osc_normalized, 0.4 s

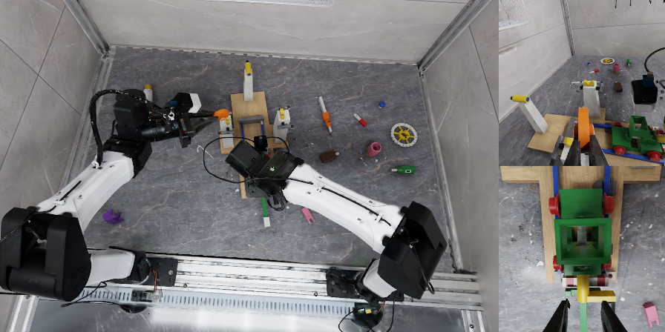R 242 -15 97, 25 3 -97, 18 -98 1, 32. L 366 123 222, 40 -90 -19, -92 -39 -11, 8. Camera 23 20 829, 34 1 -94, 6 -100 1

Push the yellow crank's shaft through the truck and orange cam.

[0.000, 0.000, 0.000, 0.000, 0.000, 0.000, 0.33, -0.055, 0.180, -0.208, 0.051, 0.023, 0.157, 1.00]
